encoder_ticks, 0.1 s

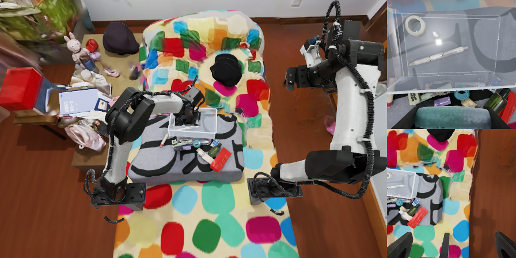R joints -12 77 98 -84 -6 -12, 273 -352 474, 47 1 -88, 1 -100 0, 94. L joints -42 122 78 -31 -3 -36, 330 20 145, 22 -14 -97, -12 -99 11, 71. Camera -174 21 996, 48 -2 -88, -4 -100 0
1908,2921,3164,1091,1977,1915,94,1565,3439,2932,1700,2019,1643,71

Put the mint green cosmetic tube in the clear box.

1908,2921,3164,1091,1977,1915,94,1590,3499,3032,1645,2049,1673,60
